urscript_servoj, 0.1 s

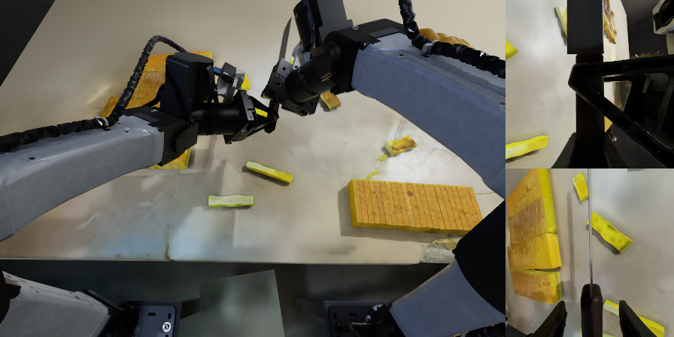R joints 20 106 88 -40 -14 39, 430 -51 158, 42 41 -81, -15 -85 -50, 51. L joints -24 99 60 5 39 -52, 377 -38 160, 33 -84 -43, -10 -49 87, 24. Camera 64 -7 557, 45 1 -89, 0 -100 -1
servoj([0.3489, 1.8439, 1.5417, -0.6921, -0.2397, 0.6855]) # right
rq_move(115) # right
servoj([-0.4239, 1.7352, 1.0555, 0.0927, 0.6723, -0.9000]) # left
rq_move(190) # left

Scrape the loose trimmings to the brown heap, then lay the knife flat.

rq_move(114) # right
servoj([-0.4239, 1.7362, 1.0555, 0.0927, 0.6723, -0.9000]) # left
rq_move(255) # left
